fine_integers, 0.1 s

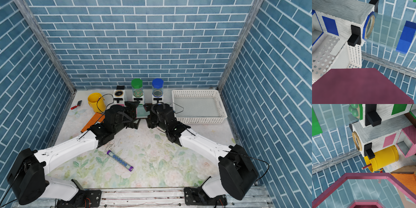R 359 -16 228, 72 59 -35, -42 -3 -91, 65. L 359 23 235, 78 -51 -36, 42 1 91, 91. Camera -120 -62 867, 64 -1 -77, -1 -100 0
35901,-1619,22781,-16513,10496,-4236,6514,35916,2320,23498,16084,11330,5015,9104

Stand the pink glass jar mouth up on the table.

36062,-1769,22977,-16339,10631,-4351,4120,33403,4439,23068,16543,11718,5143,9200
